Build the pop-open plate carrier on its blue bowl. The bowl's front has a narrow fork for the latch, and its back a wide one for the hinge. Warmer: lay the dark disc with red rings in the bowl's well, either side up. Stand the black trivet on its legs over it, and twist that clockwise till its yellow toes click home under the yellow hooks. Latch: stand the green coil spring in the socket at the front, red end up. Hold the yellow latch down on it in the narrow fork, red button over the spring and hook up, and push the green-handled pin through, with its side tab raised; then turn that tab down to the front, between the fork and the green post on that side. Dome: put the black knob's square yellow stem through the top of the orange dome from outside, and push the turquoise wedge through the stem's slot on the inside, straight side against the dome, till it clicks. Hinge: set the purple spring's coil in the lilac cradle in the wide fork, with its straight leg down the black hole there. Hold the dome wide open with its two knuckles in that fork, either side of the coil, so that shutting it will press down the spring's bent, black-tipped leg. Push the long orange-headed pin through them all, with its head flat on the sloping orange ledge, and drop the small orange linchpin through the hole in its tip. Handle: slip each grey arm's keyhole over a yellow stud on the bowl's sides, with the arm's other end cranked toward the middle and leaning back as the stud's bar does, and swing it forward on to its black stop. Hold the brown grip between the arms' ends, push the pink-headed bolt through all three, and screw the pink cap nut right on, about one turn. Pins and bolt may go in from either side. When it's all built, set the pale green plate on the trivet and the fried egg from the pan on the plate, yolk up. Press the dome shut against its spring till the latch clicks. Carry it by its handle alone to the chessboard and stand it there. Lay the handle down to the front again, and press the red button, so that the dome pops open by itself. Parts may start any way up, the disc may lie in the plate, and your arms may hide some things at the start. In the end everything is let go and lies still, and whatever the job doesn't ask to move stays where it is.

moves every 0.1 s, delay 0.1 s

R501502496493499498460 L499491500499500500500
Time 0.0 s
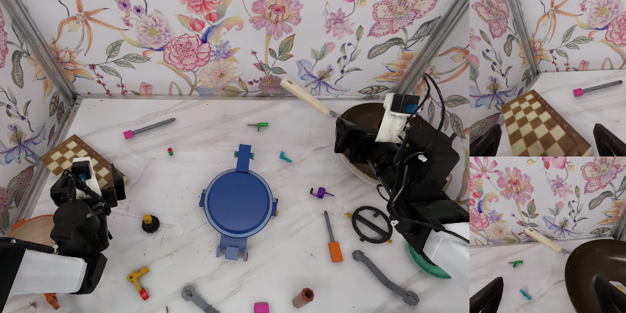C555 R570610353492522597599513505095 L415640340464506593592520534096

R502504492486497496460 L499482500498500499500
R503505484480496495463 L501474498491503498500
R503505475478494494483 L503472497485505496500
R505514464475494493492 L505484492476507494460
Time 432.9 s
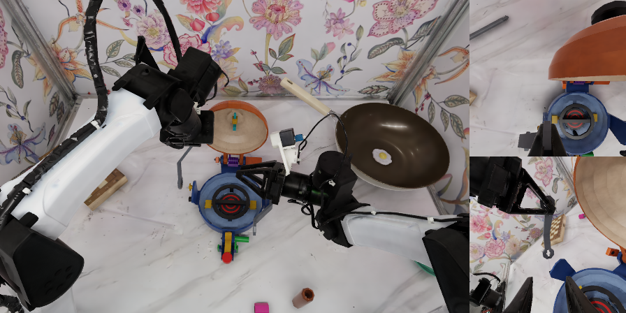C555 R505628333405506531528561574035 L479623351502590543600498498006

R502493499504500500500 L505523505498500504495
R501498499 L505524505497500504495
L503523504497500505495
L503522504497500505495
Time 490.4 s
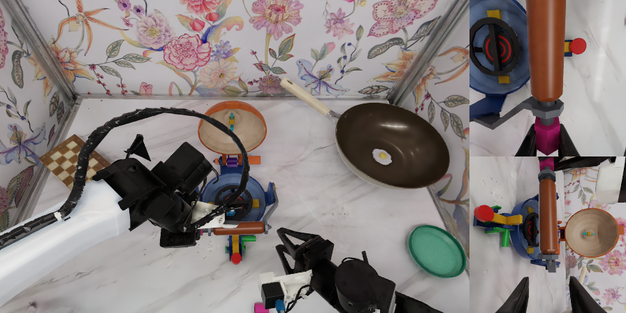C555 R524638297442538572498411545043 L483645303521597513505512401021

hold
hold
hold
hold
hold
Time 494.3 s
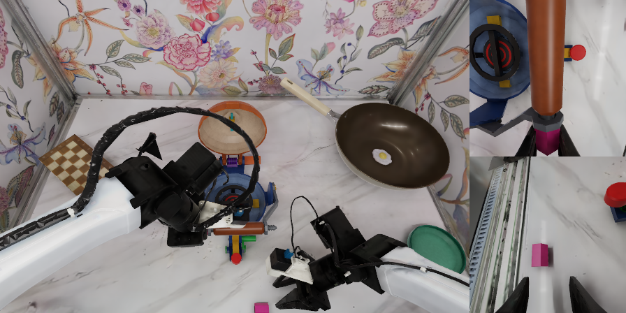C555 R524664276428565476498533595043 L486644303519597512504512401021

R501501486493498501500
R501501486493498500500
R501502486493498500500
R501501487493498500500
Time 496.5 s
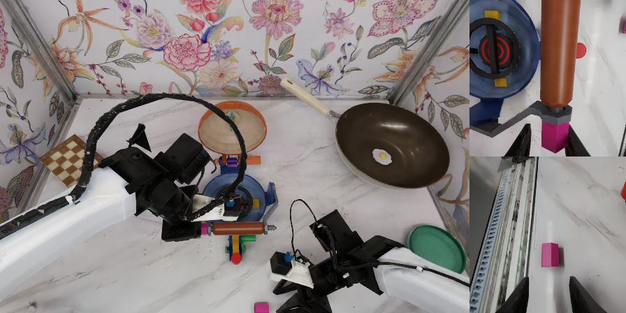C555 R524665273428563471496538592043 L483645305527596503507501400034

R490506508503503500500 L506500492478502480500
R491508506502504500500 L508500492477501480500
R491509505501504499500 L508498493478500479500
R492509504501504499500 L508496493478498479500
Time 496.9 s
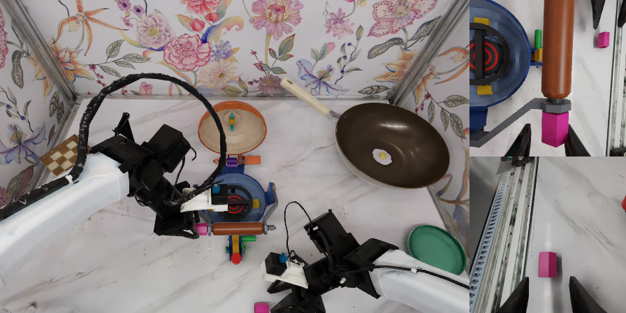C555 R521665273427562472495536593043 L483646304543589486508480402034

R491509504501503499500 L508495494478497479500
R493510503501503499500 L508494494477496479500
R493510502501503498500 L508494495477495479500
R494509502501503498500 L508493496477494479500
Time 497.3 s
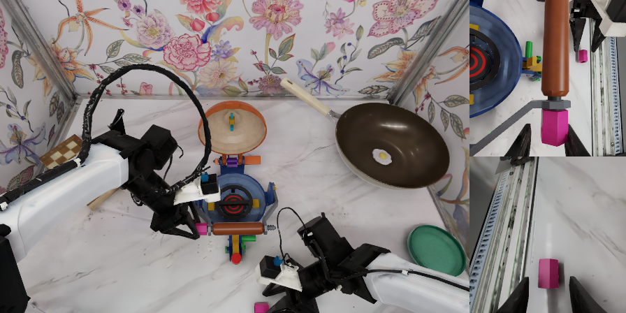C555 R519668272427562471494537593043 L484646304560574470507457410035

R495508502501503498500 L507493497478493479500
R497508502501502498494 L507493497478492480500
R498508501501502498494 L507493497477490480500
R499507502501502498493 L506494496476489481500
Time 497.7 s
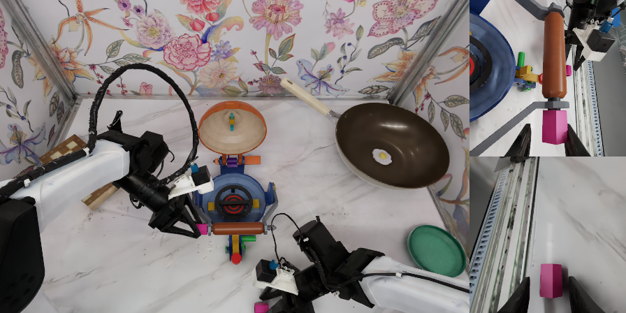C555 R517669271428562470494538592038 L485645304574557463505441420035

R499507502501502498500 L505495495474488482500
R499506503501502498500 L506495496474487483500
R499506502 L506494497474486484500
R500506502 L506494498478488486500
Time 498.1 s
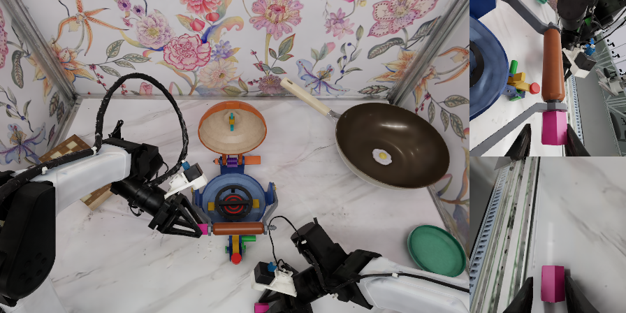C555 R517670270428562469493538592035 L485645303584538461504425434035

R501506502500502498500 L505494500481489489500
R501505503500502498500 L504495501486492492500
R501504503 L502496501489494494500
R501504503501502498500 L501498501492495496500
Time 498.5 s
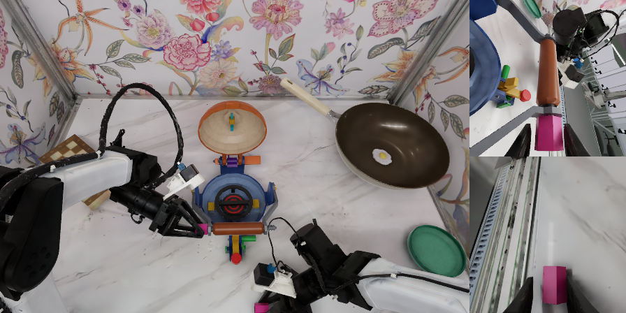C555 R517671269428562469493538592034 L487643303588529463502419442035

R501504503501502498500 L500499501493496497500
R501504503501502498500 L500500500493497497500
R501504503501502498500 L499499501494497497500
R501504503501502498500 L499500500494497498500
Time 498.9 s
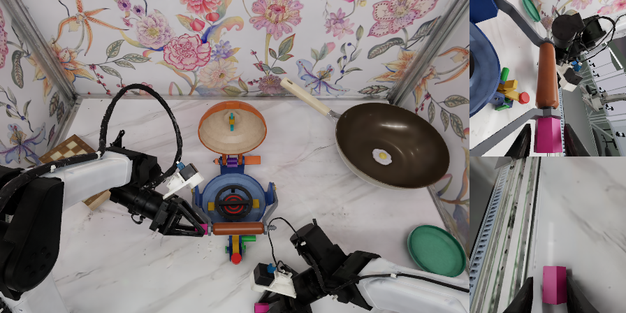C555 R517671269428562469493538592034 L487643303590526464502417444035

R501504503 L499500499496498499500
R501504503 L500499498
R502504502
R502504501
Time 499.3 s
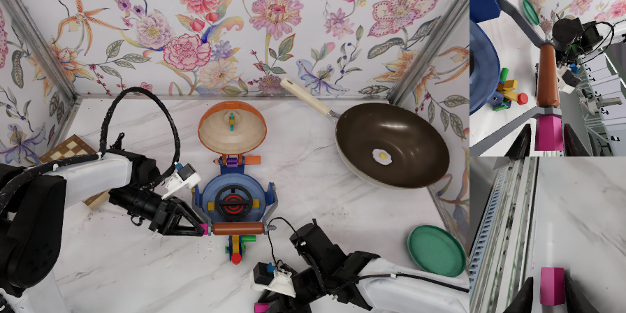C555 R516671270428562470494538592034 L487643303591523465502415447035

R502503500
R502503500
R502503500
R502503500
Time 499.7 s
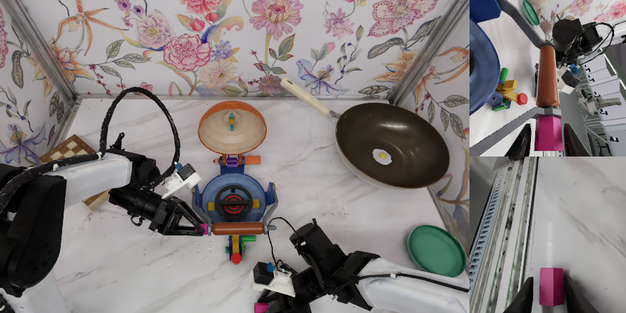C555 R516671270428562470494538592034 L487643304591523465502415448035

R502503500
R502503500
R502503500
R502503500
R503503501500501499495 L499500499500501500495
R504504501500501499495 L499499498500501500495
R504504500499501499492 L499500499501501500492
R505504498498500498492 L499501501501500500492
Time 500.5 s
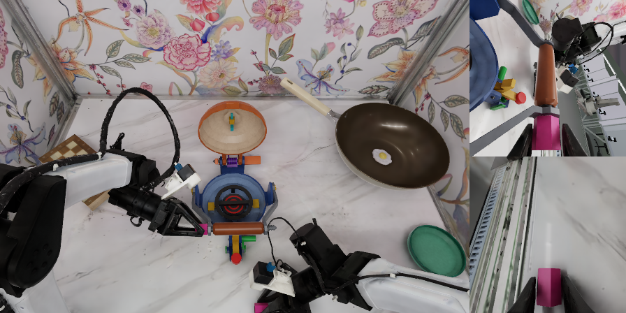C555 R516671271428563471495536593028 L486643303591523465502414449030

R505504497498500498492 L499501501502500500492
R504503496498500498492 L499501501502500500492
R504503496498500498495 L499501501501500500495
R504503496498500498495 L499501501501500500495
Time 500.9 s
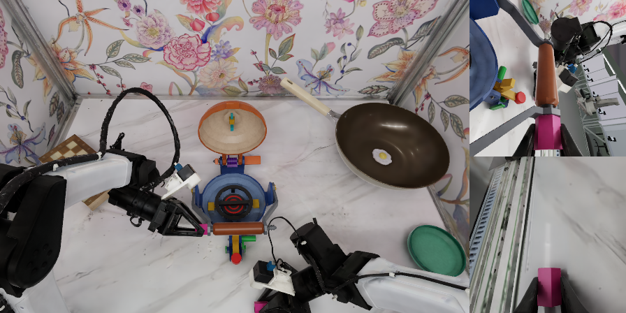C555 R516671271427563472495536593023 L486643303591523465502414449024

R505503496497500498506 L499501501501500500506
R504503496498500498500
R504502497
R504502497
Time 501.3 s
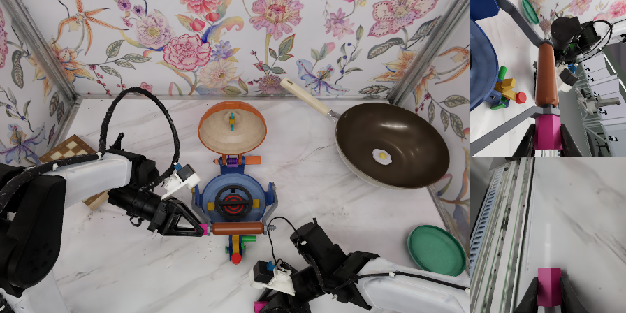C555 R516671271427563472495536593023 L486643303591523465502415448024

R504502497
R503502497
R503502497
R503502497
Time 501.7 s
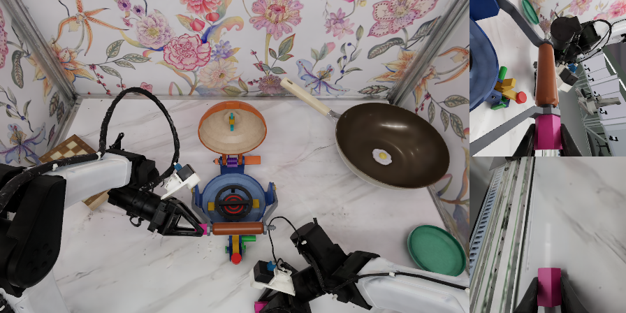C555 R517671271427563472495536593023 L486643303591523465502415448024

R503502497
R503502497
R503502497
R503502497
R503502497
R503502497
R502502497
R502502498
R502502498
R502498498
R502494498
R503487500507499499500
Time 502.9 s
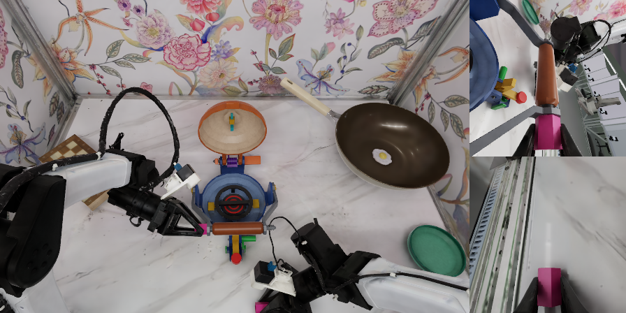C555 R517671271428563471495537593023 L486643303591523465502415448024

R501479504516499501500
R501470512524499503500
R499462519528498506500
R498457526530497508500
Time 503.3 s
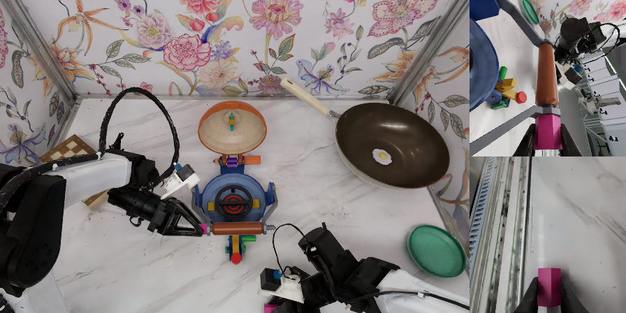C555 R522669270432571480499526596023 L486643303591523465502415448024

R499456529531496508500
R498454533532496509500
R498452536533495510500
R498451538534495510500
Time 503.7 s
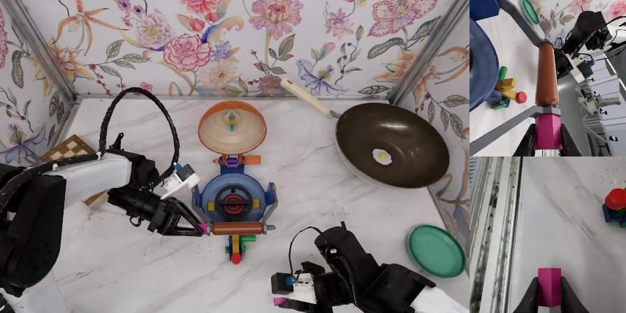C555 R527662276434575500498499600023 L486643303591523465502415448024

R498451539535494510500
R497451540536493510500
R497450541537492510500
R496450543538492510500
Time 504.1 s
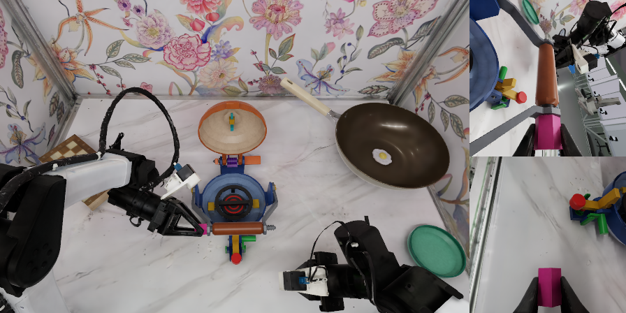C555 R532658283434574515497478598023 L486643303591523465502415448024

R494449545539492511500
R489451538533492511500
R486452536533492511500
R484454533532491511500
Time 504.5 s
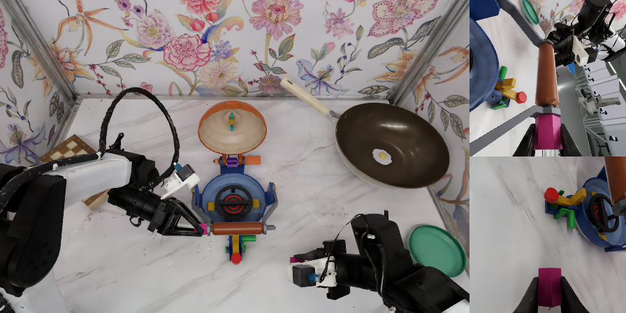C555 R535655291434570529495458591023 L486643303591523465502415448024

R485454534532492511500
R486458528527493511500
R484458525527493511500
R482460523527493511500
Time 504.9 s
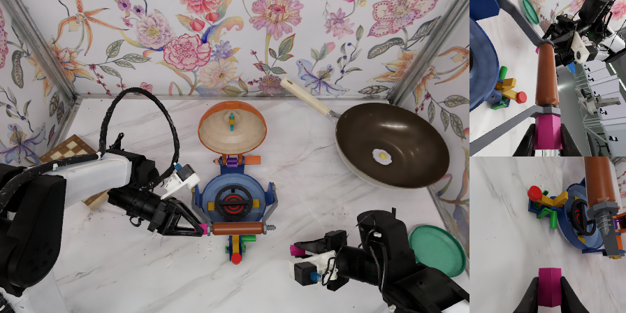C555 R535652297433564538493444582023 L486643303591523465502415448024

R481460523528493511500
R482458523528493511500
R482457524525494510500
R481458523521494510500
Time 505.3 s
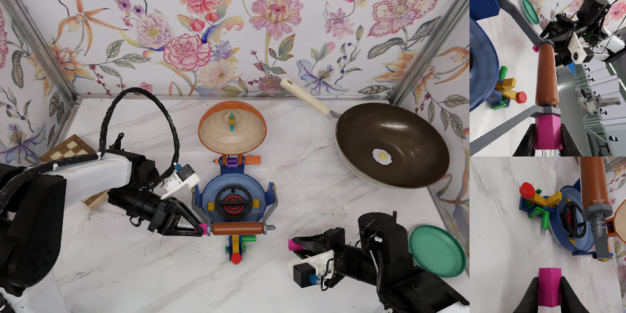C555 R535652300432558544492434575023 L486643303591523465502415448024

R482459521518495510500
R483459517516495510500
R484458515516495510500
R484457513516495510500
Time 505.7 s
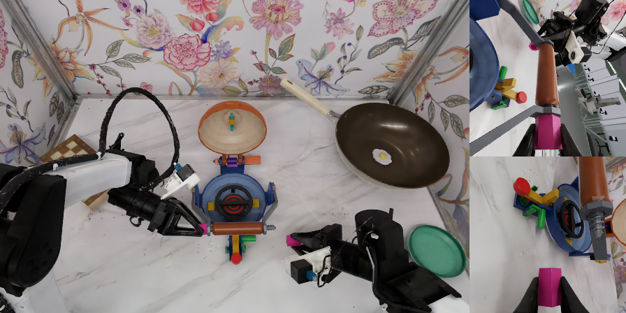C555 R534653302432558544491433574023 L486643303591523465502415448024

R484457513516495510500
R484458513516495510500
R486460512515495509500
R488465511513496508500
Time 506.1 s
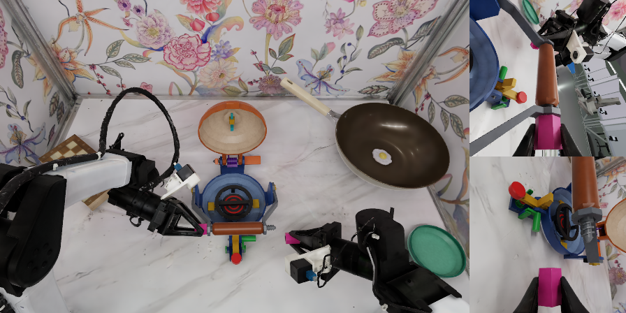C555 R533650303430554546492430571023 L486643303591523465502415448024

R491475507509497506500
R495486504506498504500
R498493502503499502500
R500497502
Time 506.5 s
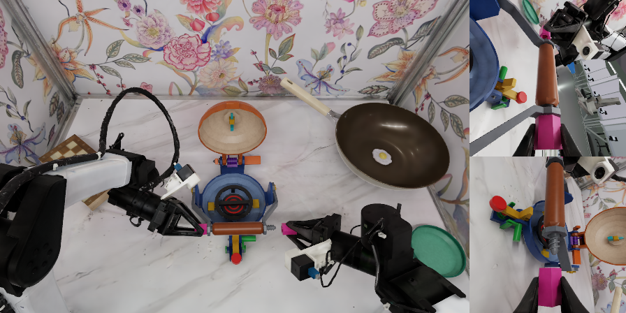C555 R530643305425546548494423564023 L486643303591523465502415448024

hold
hold
hold
hold
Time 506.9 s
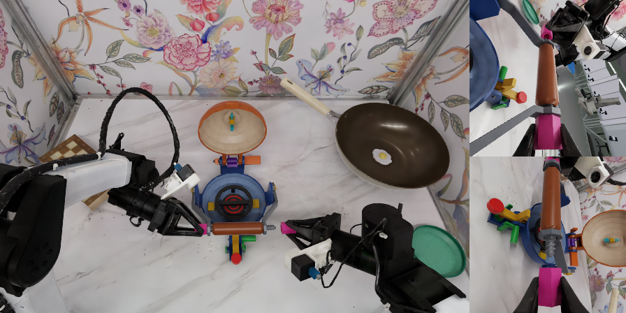C555 R530642305425545548494422563023 L486643303591523465502415448024

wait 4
R498499504500503500500
R497497508501505501500
R494497508501505501500
R492497506501504501500
R492498503
R494499502500502500500
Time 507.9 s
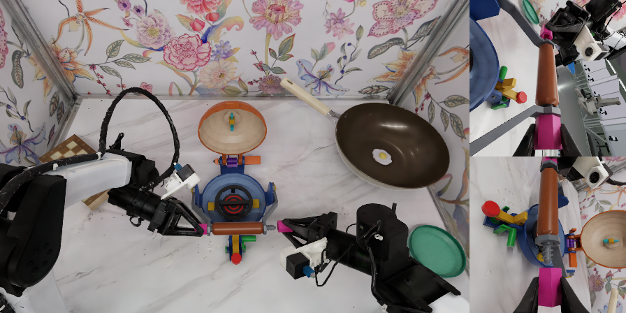C555 R527642305425545549495422563023 L486643303591523465502415448024

R495498502
R496498503
R496499503
R496499503
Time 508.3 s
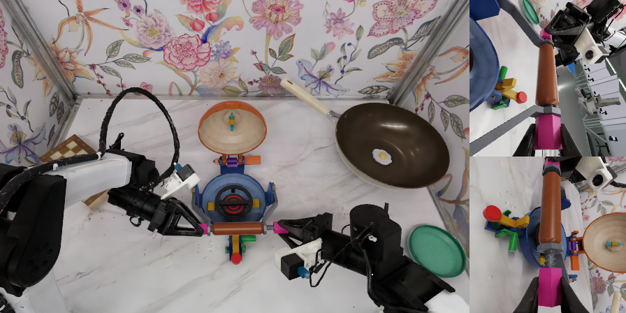C555 R525642305425545548494423563023 L486643303591523465502415448024

R496499503
R495498502501501501500
R495498501
R494497501
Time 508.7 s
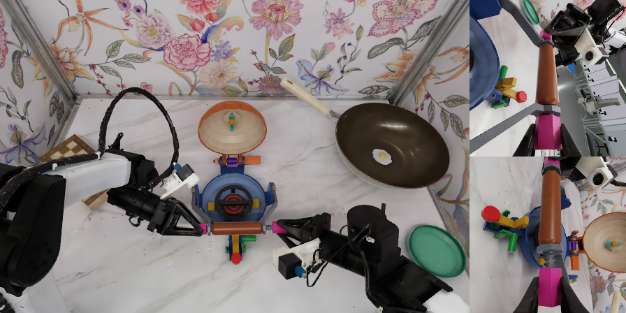C555 R525642305426546549495423563023 L486643303591523465502414449024

R493497500501499501500
R492498499
R493497499
R493497499
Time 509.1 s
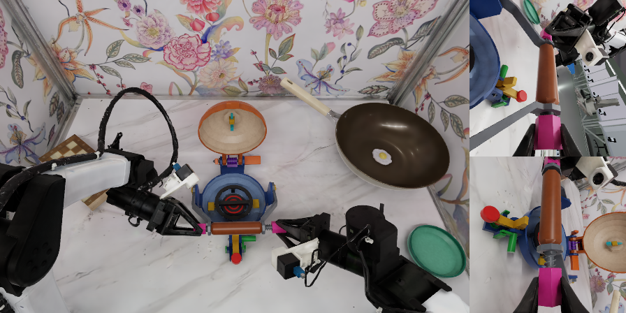C555 R525642305427546550495423563023 L485643303591523465503414449024

R494497498500498502500 L502500501
R494497498500498502500 L502500501
R494497498500498502500 L502500501
R494497498500498502500 L502500501
R494497498501498502500 L502500501
R494497498501498502500 L502500501
R494497498501498502500 L502500501
R494497498501498502500 L502500501
R494497498501498502500 L502500501
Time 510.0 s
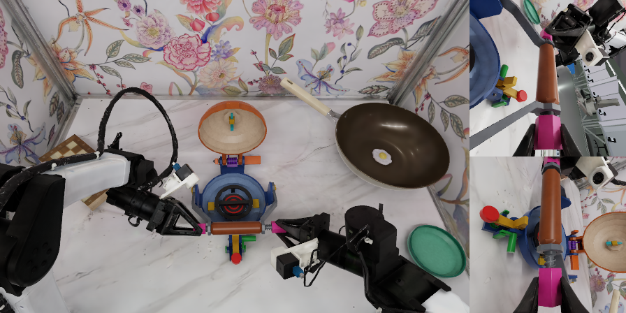C555 R524642305427546550495423563023 L485643303591523465503414449024

R494497498501497502500 L502500501
R494497498501497502500 L502500501
R494497498501497502500
R495497497500497502500
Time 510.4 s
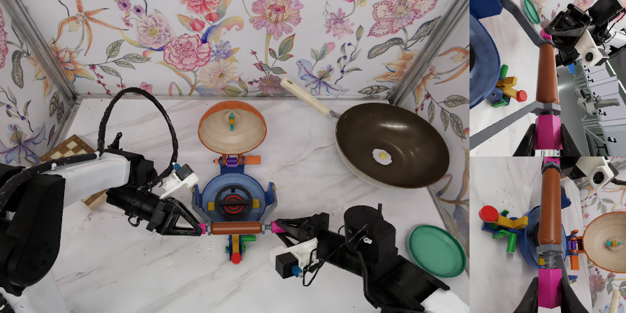C555 R524643306427546550495423563022 L485643303591523465503414449024

R495497497500498502500
R497498497
hold
hold
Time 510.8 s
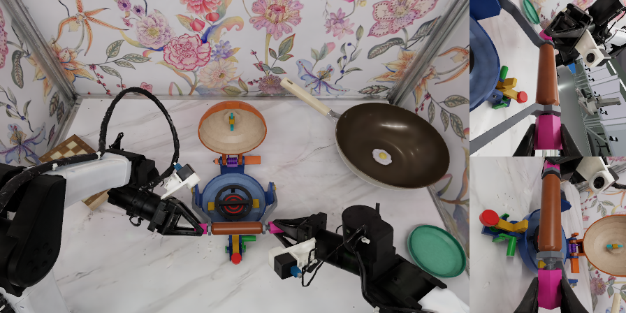C555 R523643305426545549495423563022 L486643303591524465502415448024

R500500498
R501501497499500500500
R500499497
R500497497500499500500
R500498497
R500498497
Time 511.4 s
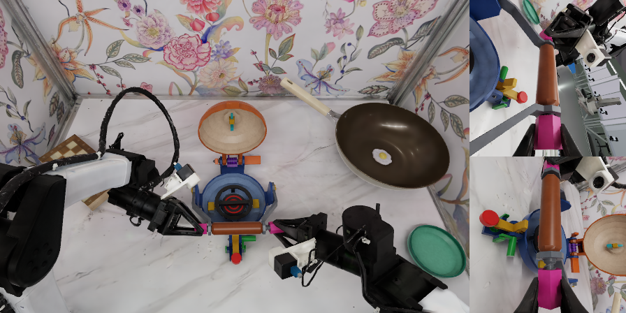C555 R523642305426545549495423563022 L486643303591524465502415448024

R500498497
R499498497
R499498497
R499498497
R499499498
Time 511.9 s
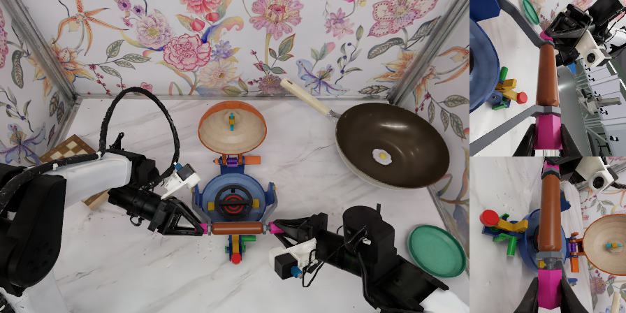C555 R523642305426545550495423563022 L486643303591523465502415447024

R499499498
R499499498
R499499498
R499499499
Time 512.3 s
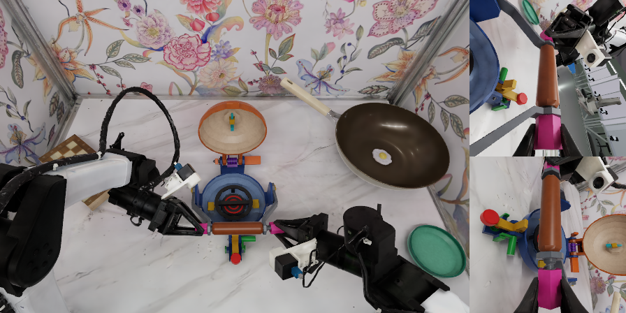C555 R523642305426546549495423563022 L486643303591523465502415447024

hold
hold
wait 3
R498500500494500501500 L500501499508500500500
R498500501488500501500 L501501498516501500500
